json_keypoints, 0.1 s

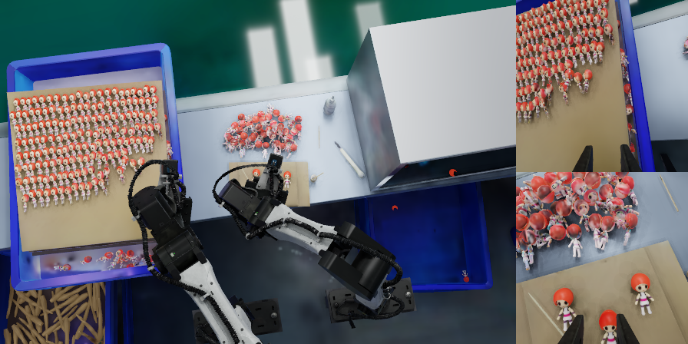R 320 38 53, 60 -24 -76, -41 -91 -4, 26. L 290 280 228, 64 16 -75, -10 -95 -29, 22. Camera 29 110 1413, 23 -3 -97, -15 -99 0
{"right": {"points": [247.5, 67.5, 144.4, 329.2, 59.2, 53.9, 310.1, 17.3, 52.3]}, "left": {"points": [213.4, 260.7, 318.2, 288.3, 260.0, 222.2, 292.5, 300.0, 234.3]}}

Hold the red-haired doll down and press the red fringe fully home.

{"right": {"points": [252.3, 63.5, 158.2, 327.6, 56.4, 62.3, 309.2, 15.2, 61.5]}, "left": {"points": [205.5, 236.1, 311.3, 282.0, 228.8, 216.7, 281.7, 270.7, 222.8]}}
